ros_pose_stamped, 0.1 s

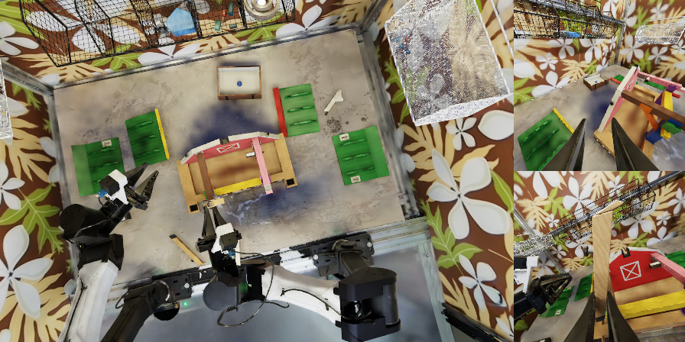R 230 50 249, 100 5 -3, 4 -92 -39, 13. L 360 194 208, 66 -74 -17, -74 -67 7, 34. Camera 248 -70 867, 8 -2 -100, -21 -98 0
right_pose: {position: {x: 0.2300, y: 0.0496, z: 0.2485}, orientation: {x: -0.708, y: 0.122, z: -0.678, w: 0.155}}
right_gripper: {position: 0.0131}
left_pose: {position: {x: 0.3604, y: 0.1935, z: 0.2080}, orientation: {x: 0.709, y: -0.289, z: 0.578, w: 0.283}}
left_gripper: {position: 0.0345}

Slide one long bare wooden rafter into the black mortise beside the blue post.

right_pose: {position: {x: 0.2282, y: 0.0749, z: 0.2407}, orientation: {x: -0.698, y: 0.143, z: -0.678, w: 0.181}}
right_gripper: {position: 0.0000}
left_pose: {position: {x: 0.3604, y: 0.1937, z: 0.2081}, orientation: {x: 0.709, y: -0.289, z: 0.578, w: 0.282}}
